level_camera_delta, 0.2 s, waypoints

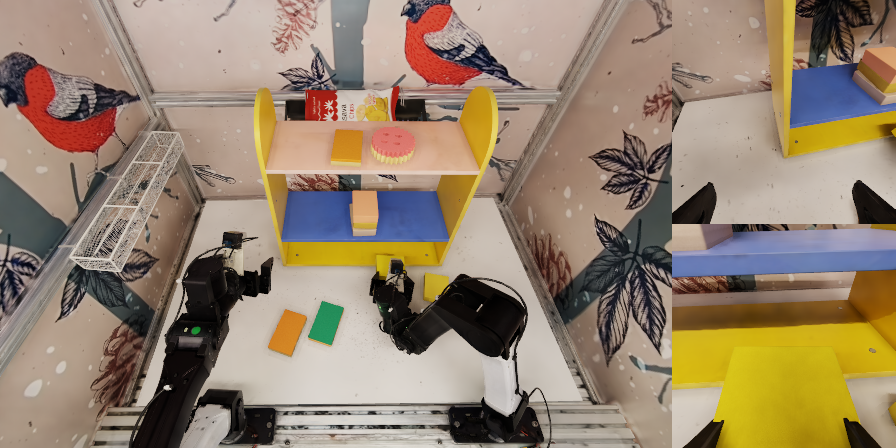R 156 838 500, 9 28 96, 100 1 -9, 72. L -205 642 427, 19 37 91, 98 0 -20, 93. Camera 898, -1 77 64, 100 1 0

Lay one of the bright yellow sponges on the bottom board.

R484519554506489497459 L500500500500500500501
